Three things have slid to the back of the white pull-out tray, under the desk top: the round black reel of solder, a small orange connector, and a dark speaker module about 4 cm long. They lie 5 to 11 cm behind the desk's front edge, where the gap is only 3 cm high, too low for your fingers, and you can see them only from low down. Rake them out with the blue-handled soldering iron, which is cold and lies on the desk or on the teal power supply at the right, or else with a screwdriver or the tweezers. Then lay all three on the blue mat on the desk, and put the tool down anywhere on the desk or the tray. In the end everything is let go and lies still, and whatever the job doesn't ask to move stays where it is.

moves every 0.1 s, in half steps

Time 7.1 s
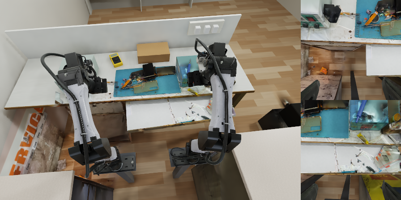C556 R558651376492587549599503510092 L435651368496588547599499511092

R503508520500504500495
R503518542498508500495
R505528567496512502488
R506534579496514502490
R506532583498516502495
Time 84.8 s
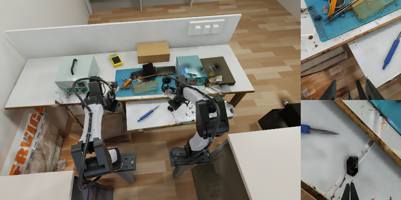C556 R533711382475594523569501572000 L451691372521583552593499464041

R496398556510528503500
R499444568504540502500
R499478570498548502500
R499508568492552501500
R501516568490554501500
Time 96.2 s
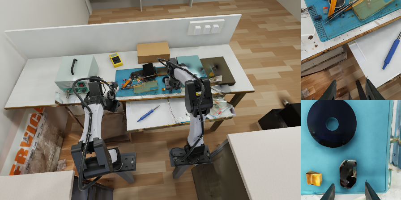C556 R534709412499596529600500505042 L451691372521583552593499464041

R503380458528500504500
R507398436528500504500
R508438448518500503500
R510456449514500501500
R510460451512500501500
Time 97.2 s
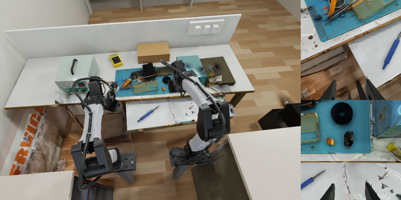C556 R536690395496589545600501506042 L451691372521583552593499464041

R506478478508502501500
R506476476508500501500
R506474476508500501500
R506474476508500501500
R506476476506500500500
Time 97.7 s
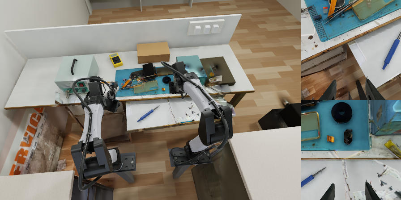C556 R537689393496588548600501506042 L451691372521583552593499464041

R506478478
R505484480
R503488484
R503490484
R503488486
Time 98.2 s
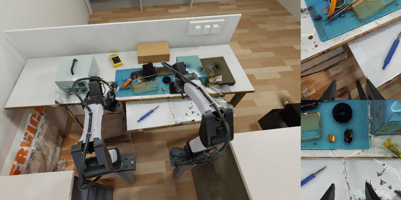C556 R537688391496588548600501506042 L451691372521583552593499464041

R505488486
R503488490
R502494494
hold
hold
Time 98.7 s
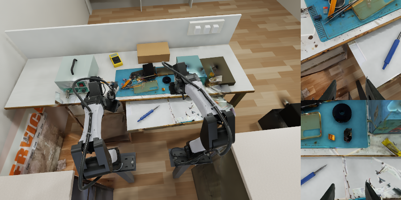C556 R537686390496587549600501506042 L451691372521583552593499464041

hold
hold
hold
hold
hold
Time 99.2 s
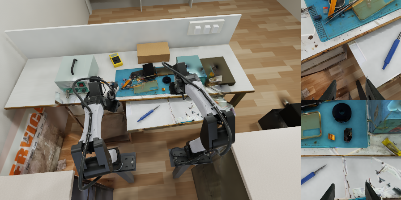C556 R537686390496587549600501506042 L451691372521583552593499464041

hold
hold
hold
hold
hold
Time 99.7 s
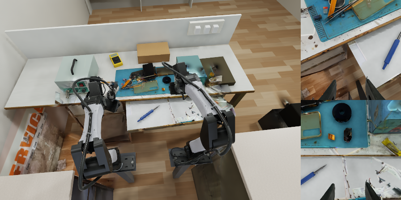C556 R537686390496587549600501506042 L451691372521583552593499464041

hold
hold
hold
hold
hold
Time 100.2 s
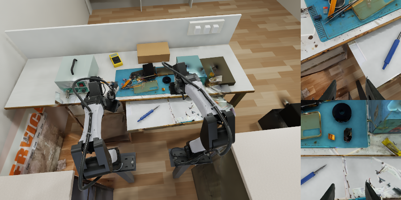C556 R537686390496587549600501506042 L451691372521583552593499464041

done
